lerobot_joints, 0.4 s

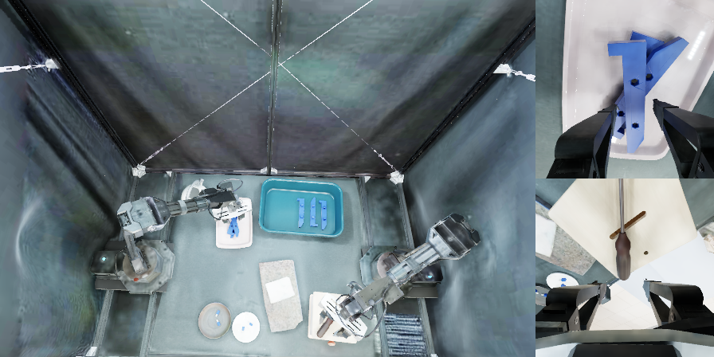R joints 33 -18 33 6 54 163, -204 -198 173, -28 24 -93, -66 -75 0, 46. L joints 32 16 19 -1 55 -78, 192 140 40, -1 -1 -100, 33 -94 0, 34. Camera -219 19 1258, 45 -1 -89, 2 -100 2
{"right_j1.pos": 33.0, "right_j2.pos": -18.4, "right_j3.pos": 33.4, "right_j4.pos": 6.3, "right_j5.pos": 53.5, "right_j6.pos": 162.6, "right_grip.pos": 75, "left_j1.pos": 32.2, "left_j2.pos": 15.6, "left_j3.pos": 19.4, "left_j4.pos": -0.5, "left_j5.pos": 54.5, "left_j6.pos": -78.0, "left_grip.pos": 55}

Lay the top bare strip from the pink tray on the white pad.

{"right_j1.pos": 33.0, "right_j2.pos": -18.4, "right_j3.pos": 33.4, "right_j4.pos": 6.3, "right_j5.pos": 53.5, "right_j6.pos": 162.6, "right_grip.pos": 76, "left_j1.pos": 32.1, "left_j2.pos": 15.8, "left_j3.pos": 19.1, "left_j4.pos": -0.2, "left_j5.pos": 55.0, "left_j6.pos": -78.2, "left_grip.pos": 0}
